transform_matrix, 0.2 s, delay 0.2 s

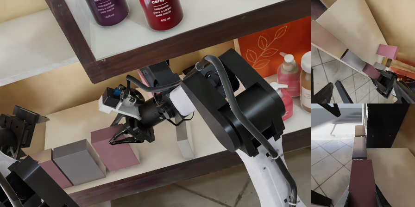R 306 151 123, -6 94 -34, 100 6 0, 30. L 262 288 214, 57 -26 -78, 61 -49 61, 91. Camera -298 -117 850, 67 16 -73, -6 -96 -27
right matrix: -0.025 0.998 -0.055 0.306 0.341 0.060 0.938 0.151 0.940 0.004 -0.341 0.123; gripper: 0.030
left matrix: 0.545 0.615 0.571 0.262 0.830 -0.494 -0.259 0.288 0.123 0.615 -0.779 0.214; gripper: 0.091

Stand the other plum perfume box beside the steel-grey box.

right matrix: -0.024 0.997 -0.069 0.301 0.331 0.073 0.941 0.151 0.943 0.000 -0.332 0.124; gripper: 0.000
left matrix: 0.546 0.613 0.571 0.262 0.829 -0.496 -0.260 0.288 0.124 0.615 -0.779 0.214; gripper: 0.092
